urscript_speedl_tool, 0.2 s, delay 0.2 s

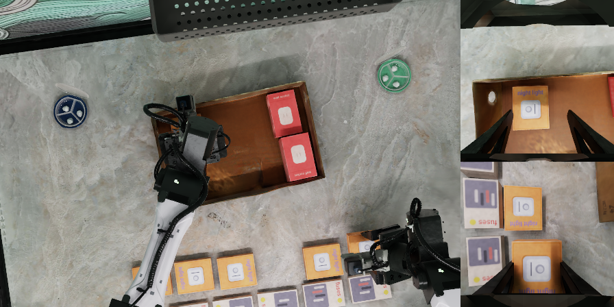R 291 1216 -150, -43 90 6, -13 -13 98, 63. L -76 1206 95, -2 88 48, 99 -5 14, 83. Camera 1273, 0 100 4, 100 0 0

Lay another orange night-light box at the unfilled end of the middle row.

speedl(in_tool([-0.013, -0.008, 0.009, 0.01, 0.02, 0.00]), a=5) # right
rq_move(116) # right
speedl(in_tool([-0.003, -0.003, 0.001, 0.00, -0.03, 0.00]), a=5) # left
rq_move(24) # left
